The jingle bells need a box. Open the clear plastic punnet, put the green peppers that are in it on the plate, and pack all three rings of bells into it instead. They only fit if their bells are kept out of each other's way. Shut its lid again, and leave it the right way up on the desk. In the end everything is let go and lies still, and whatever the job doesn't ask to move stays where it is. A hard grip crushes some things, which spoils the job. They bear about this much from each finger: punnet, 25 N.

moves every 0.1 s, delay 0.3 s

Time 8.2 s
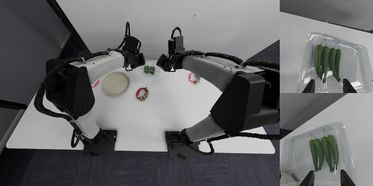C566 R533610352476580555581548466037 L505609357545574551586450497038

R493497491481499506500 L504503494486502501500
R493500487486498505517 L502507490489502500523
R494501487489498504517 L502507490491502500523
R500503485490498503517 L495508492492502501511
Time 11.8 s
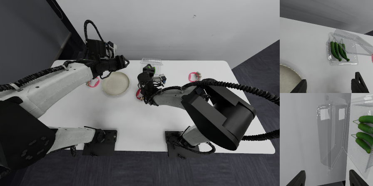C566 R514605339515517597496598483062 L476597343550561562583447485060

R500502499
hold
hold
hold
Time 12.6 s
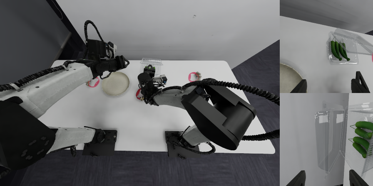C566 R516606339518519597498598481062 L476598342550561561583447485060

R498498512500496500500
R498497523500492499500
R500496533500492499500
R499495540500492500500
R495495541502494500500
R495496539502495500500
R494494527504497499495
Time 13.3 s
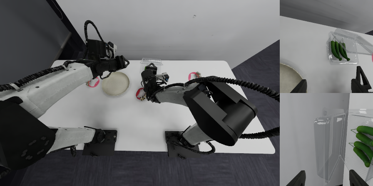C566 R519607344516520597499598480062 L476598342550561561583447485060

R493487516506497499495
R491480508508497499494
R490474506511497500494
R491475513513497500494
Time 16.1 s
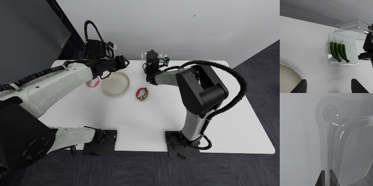C566 R521596371513506599501600493007 L476598342550561561583446485060

R501508503491500500500
R502518507481500500500
R503517512477500501500
R503515511475500501500
R503513509476500501500
R503511507477500501500
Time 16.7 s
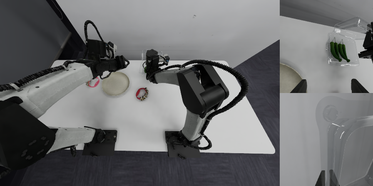C566 R521597374513512598500599488007 L476598342550561561583446485060

R503505508482500502500
R503502509486500502500
R502509504489501501500
R501517499491501500500
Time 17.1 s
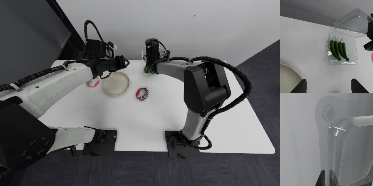C566 R521594380512528595498596472007 L476597342550561561583446485060

R500520495492501499500
R500518496493500499500
R500515496494500499500
R500513496495500500500
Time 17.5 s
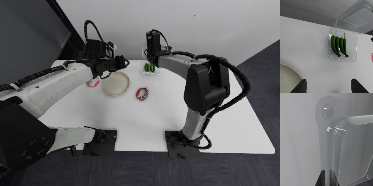C566 R522592383512533594496595468007 L476597342550561561583446485060

R500510497496501500500
R500507498497501500500
R500504499
hold
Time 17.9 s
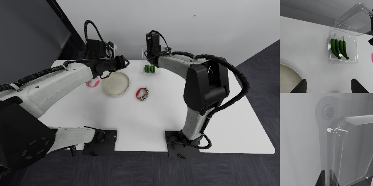C566 R522595382512536592496593464007 L476597342550561561583446485060

R499497500
R499496501
R499496501
R500496501501500500540 L490506495499503505500
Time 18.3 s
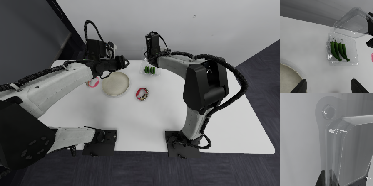C566 R522597381512539591496592461007 L476597342550561561583446485060

R500497500501500500540 L480511489498505510500
R501499500501500500540 L459517483498507518495
R500499500501500500538 L445519477497509523495
R501494495500500499528 L434518473498511526494
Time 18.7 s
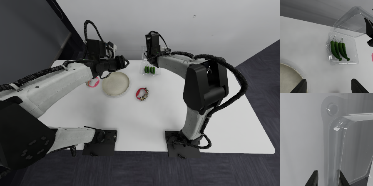C566 R522596382512538591496592462036 L474598342550562561584447485060

R501488491500501499509 L429515471498512527494
R500484484 L430513469498514527500
R501478477 L432514468497515526500
R499473470501501500500 L433514468495517523494
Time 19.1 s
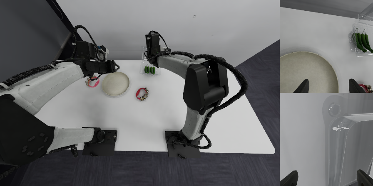C566 R522596382512538591496592462084 L455604339538573557592464485053

R500469466503501501500 L432513469493518520495
R499477459502500499500 L431516471491518518494
R498489452500499497500 L434523471488517516495
R499504454494492486500 L445527472487515513500
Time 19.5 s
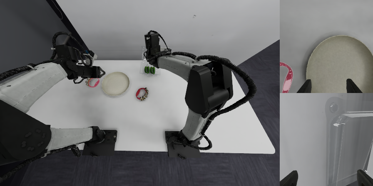C566 R521594377513539591497592461084 L430608333526581553596484478047

R500511460490486475500 L453524474487513510500
R505513470486480465495 L467518480490510507500
R507517474482475458495 L476514484491506505500
R508521477479472455494 L491512486492505502500
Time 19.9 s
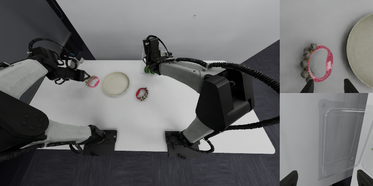C566 R519594364511542590508590457084 L404612328516588546595498469041

R508524476478471454494 L500511488493504500500
R509523477478468456494 L504511488494503499500
R509521479478466458494 L504510488494503499500
R510519481478465460494 L505510488494502499500
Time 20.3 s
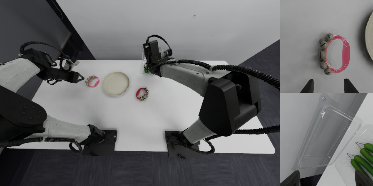C566 R520600359510552585546573450076 L397612327513589544594503467041

R510516483479464462494 L505511488493502499500
R509515486480465465494 L504510490494501499500
R509518487480467467494 L504509492495501499500
R507517490484475475494 L503506495497501499500
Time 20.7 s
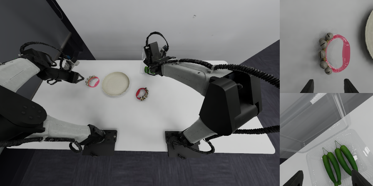C566 R522608354509567574586533461066 L397613326514589543594503465041

R505517492487483482494 L502504497
R504513493491489489494 L502503498
R504508495494493494500 L502502499
R503505496496496497500 L501502499
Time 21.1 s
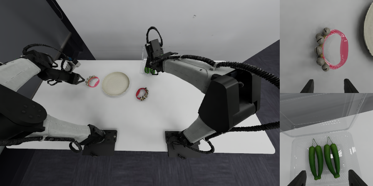C566 R524610353509573568598507480059 L397614324514591539593501464041

R503504496496497498500 L501502499
R504503497497498499500 L501502499
R503503497497499499500 L501502499
R503502498
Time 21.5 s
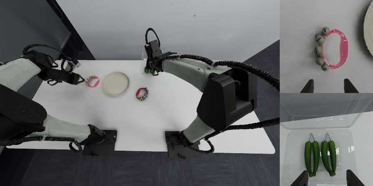C566 R524612352509575565599500486054 L397614324514591539593501464041

R501502498
hold
hold
hold
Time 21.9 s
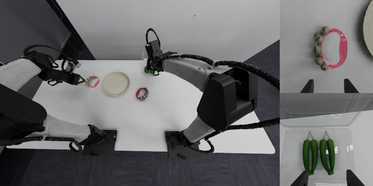C566 R525612351509576564599499486054 L398615324515591539593500464041

hold
R500506511501495499500
R499512521502491498500
R501523529502489498500
R501527533503489499500
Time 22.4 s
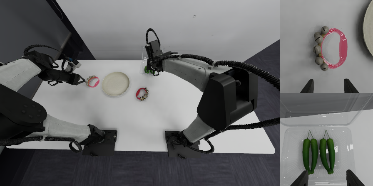C566 R525613351509577563599499487054 L398615324515591538593500464041

R499529525502493501500
R497528517502496502500
R494522509500498503500
R494519505497499503500
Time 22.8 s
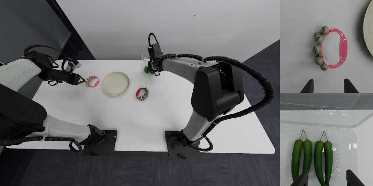C566 R528623356507580559600494495054 L398615324515591538593500464041

R496515503494499503500
R498511502492500503500
R499509499491500502500
R500510496489500502500
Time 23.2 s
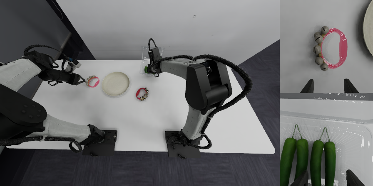C566 R527633358505583555600495498054 L398615324515591538593500464041

R500513494488500502500
R500514493488500502500
R501514493488501501500
R501514492488501501500
